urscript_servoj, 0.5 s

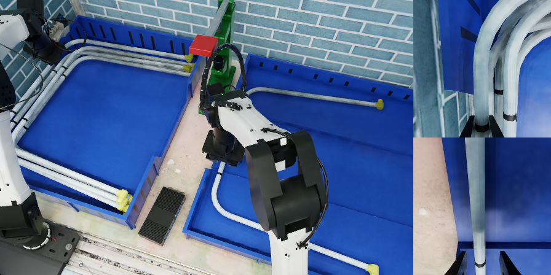R joints 35 118 89 -60 0 36, 318 -81 45, -1 0 -100, -1 -100 0, 34. L joints 23 132 113 -46 -8 28, 496 536 84, 33 28 -90, -2 -95 -30, 13. Camera -63 -160 800, 50 17 -85, 29 -96 -1
servoj([0.6133, 2.0643, 1.5456, -1.0468, 0.0079, 0.6259]) # right
rq_move(163) # right
servoj([0.4011, 2.2962, 1.9689, -0.8079, -0.1377, 0.4932]) # left
rq_move(220) # left

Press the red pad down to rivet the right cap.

servoj([0.4002, 2.3336, 1.9683, -0.7943, -0.1404, 0.5012]) # left
rq_move(255) # left
